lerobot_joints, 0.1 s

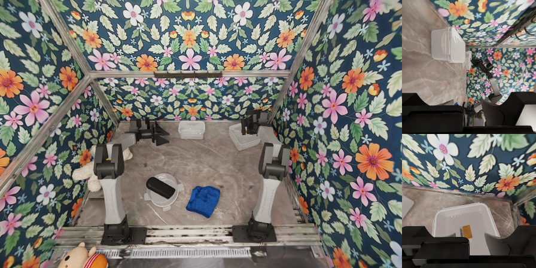R joints -10 127 102 -18 -14 -13, 569 -372 90, 73 12 -67, 16 -99 0, 74. L joints 1 131 95 -6 74 -50, 476 138 146, 21 -96 -18, 4 -18 98, 69. Camera -115 -54 906, 63 -1 -77, -1 -100 0
{"right_j1.pos": -9.9, "right_j2.pos": 127.2, "right_j3.pos": 102.1, "right_j4.pos": -18.5, "right_j5.pos": -14.0, "right_j6.pos": -13.1, "right_grip.pos": 100, "left_j1.pos": 0.9, "left_j2.pos": 131.3, "left_j3.pos": 95.2, "left_j4.pos": -5.5, "left_j5.pos": 74.3, "left_j6.pos": -49.6, "left_grip.pos": 93}

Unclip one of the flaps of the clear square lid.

{"right_j1.pos": -6.1, "right_j2.pos": 123.0, "right_j3.pos": 93.2, "right_j4.pos": -18.3, "right_j5.pos": -14.4, "right_j6.pos": -12.3, "right_grip.pos": 100, "left_j1.pos": 0.9, "left_j2.pos": 131.3, "left_j3.pos": 95.2, "left_j4.pos": -5.6, "left_j5.pos": 74.3, "left_j6.pos": -49.6, "left_grip.pos": 93}
